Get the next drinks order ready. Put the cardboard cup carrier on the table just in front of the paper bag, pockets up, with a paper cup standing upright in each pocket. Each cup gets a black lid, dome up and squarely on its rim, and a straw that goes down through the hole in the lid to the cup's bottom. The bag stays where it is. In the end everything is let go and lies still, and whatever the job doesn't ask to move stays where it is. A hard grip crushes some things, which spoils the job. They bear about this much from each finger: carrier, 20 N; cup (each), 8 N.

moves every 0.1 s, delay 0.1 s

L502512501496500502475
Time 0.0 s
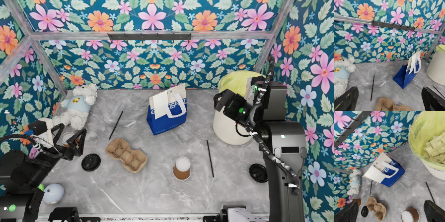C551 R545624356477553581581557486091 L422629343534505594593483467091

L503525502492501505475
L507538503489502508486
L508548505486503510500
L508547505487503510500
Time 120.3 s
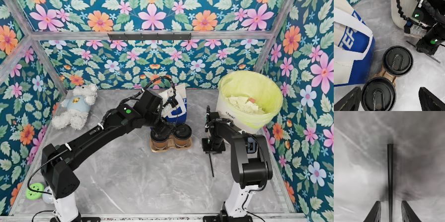C551 R553724357500600502600500498029 L503668371556574538559497419082

L480474493506508493500
L484481493505508494500
L488487493503507495500
L490490494503506496500
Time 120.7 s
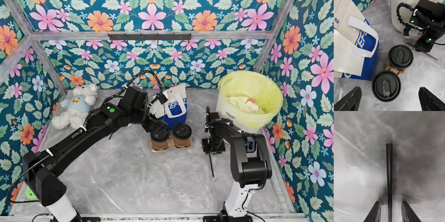C551 R553725357501600501600499498029 L494660370562568539555498417082

L491491495503505496500
L491491495503504497500
L491491496503503497500
L492490496503503497500
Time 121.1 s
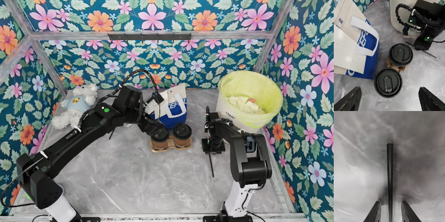C551 R553725357501600501600499498029 L492658369563567539553499415082

L491491496502503497500
L492492496502503497500
L494495495501503497500
L496497494501503498500
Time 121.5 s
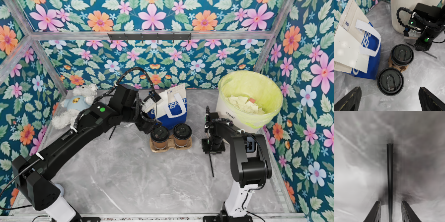C551 R553725357501600501600499498029 L489656370564566540553500415082

R499500500500500500471 L498498494501503498500
R500500500500500500471 L498497495501502498500
R500500500500500500489 L498497495501502498500
R500500500500501500495 L498497496501502498500
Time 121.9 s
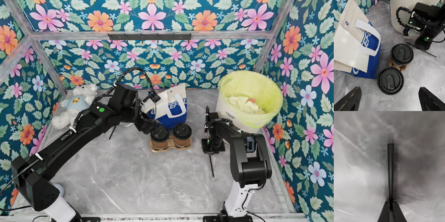C551 R553725357501600501600499498005 L489656369564566539552500415082

R500500500500501500495 L499496497501502498500
R500500500500500500495 L500496499
hold
hold
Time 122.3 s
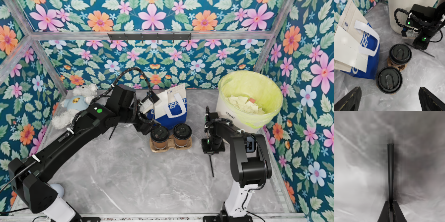C551 R553725357501600501600499498005 L489655368566564539551499414082

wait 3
R500492500
R499485500
R494471499503499501495
R489457499507498502495
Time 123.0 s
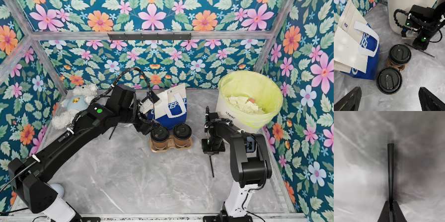C551 R553725357501600500600499498005 L489655368566564538551499414082

R482444500515496503495
R477436500520495504495
R473437498524495504495
R473442494524495503495
